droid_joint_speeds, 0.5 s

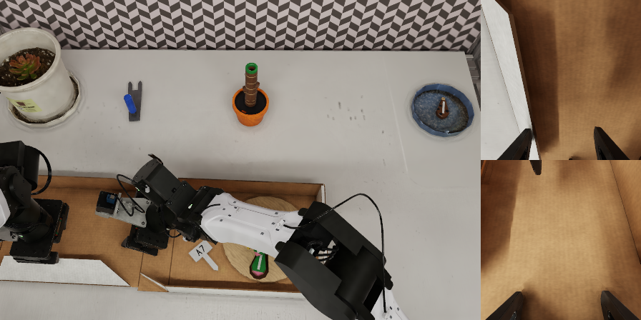R joints 56 135 96 -9 -20 -22, 282 215 16, 6 71 -71, 100 -8 0, 71. L joints 9 86 53 -57 0 -78, 237 341 51, -1 0 -100, 100 -6 -1, 59. Camera -1 -5 851, 46 1 -89, 1 -100 0

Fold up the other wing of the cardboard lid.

[0.00, 0.00, 0.00, 0.00, 0.00, 0.00, 0.25, 0.00, 0.01, 0.01, 0.00, 0.00, 0.00, 0.37]
